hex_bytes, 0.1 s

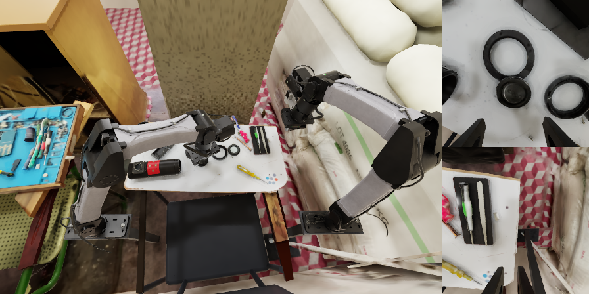R 274 592 423, -2 99 13, 100 1 8, 16. L -62 662 333, -11 98 15, 83 0 56, 65. Camera 727, 2 87 49, 100 -2 0

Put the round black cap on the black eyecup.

800800800800800800D2A8278158517DB7E17ED485
